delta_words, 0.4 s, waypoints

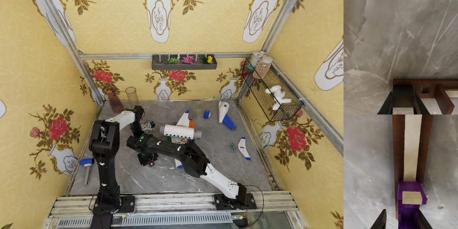R -137 824 320, -3 100 0, 89 3 46, 39. L -217 822 490, 2 100 1, 46 -1 -89, 25. Camera 849, 0 77 64, 100 0 0

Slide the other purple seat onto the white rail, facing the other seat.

R right 10 up 49 tipright 1 open 1 L left 3 up 24 tipaway 0 close 14
